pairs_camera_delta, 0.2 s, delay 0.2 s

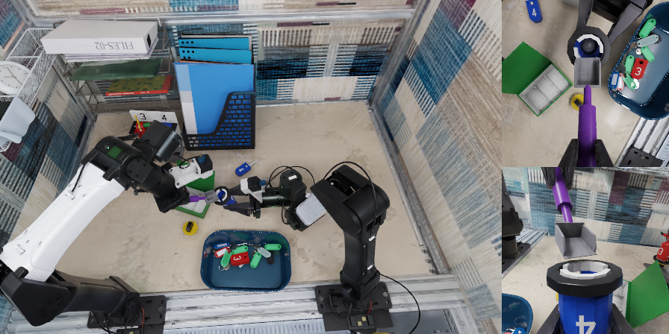R -65 93 846, -100 5 -3, -6 -89 46, 40. L -164 76 734, 30 39 87, 48 73 -49, 16. Camera 889, 0 -56 -83

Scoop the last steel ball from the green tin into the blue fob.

R: rotation rx=+0.1 ry=+0.0 rz=+0.0 grip=-40 | L: position x=-1 y=+3 z=+2 rotation rx=-0.7 ry=-0.6 rz=+0.1 grip=-16
